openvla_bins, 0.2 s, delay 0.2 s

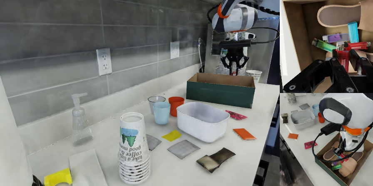R 515 -110 939, 11 95 29, -80 -9 60, 23. Camera 373, -4 -95 -32

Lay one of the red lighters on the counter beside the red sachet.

97 142 101 133 159 140 0
